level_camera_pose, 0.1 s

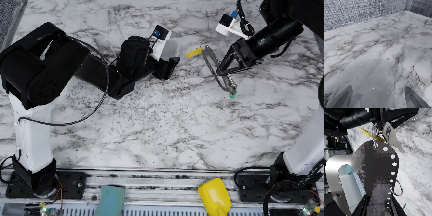R 157 543 400, -71 67 -20, 52 69 50, 32. L 12 647 540, 58 39 71, 78 -1 -63, 78. Camera 707, 0 88 47, 100 1 0
R539636350429567480552569550032 L503662385558539571578499437078

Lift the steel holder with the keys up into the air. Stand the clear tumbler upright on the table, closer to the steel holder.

R539636350429567480552569550000 L503662385558539571578499437094
